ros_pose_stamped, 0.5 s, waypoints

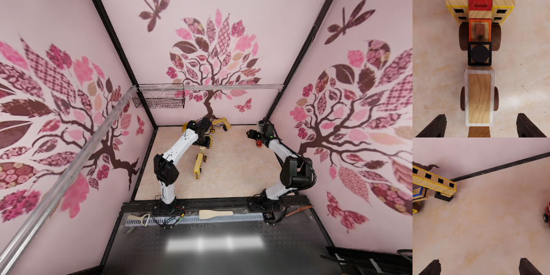R 463 -312 181, 78 15 -60, -5 -95 -30, 71. L 347 86 215, 30 -9 -95, -25 -97 1, 64. Camera -140 80 871, 64 -3 -77, -4 -100 0
right_pose: {position: {x: 0.4627, y: -0.3119, z: 0.1808}, orientation: {x: -0.890, y: 0.092, z: -0.428, w: 0.127}}
right_gripper: {position: 0.0710}
left_pose: {position: {x: 0.3466, y: 0.0859, z: 0.2145}, orientation: {x: 0.980, y: -0.123, z: 0.154, w: 0.024}}
left_gripper: {position: 0.0638}

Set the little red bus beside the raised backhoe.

right_pose: {position: {x: 0.4433, y: -0.4293, z: 0.1117}, orientation: {x: -0.966, y: 0.049, z: -0.255, w: -0.015}}
right_gripper: {position: 0.0720}
left_pose: {position: {x: 0.3351, y: 0.0893, z: 0.1996}, orientation: {x: 0.985, y: -0.128, z: 0.115, w: 0.012}}
left_gripper: {position: 0.0640}
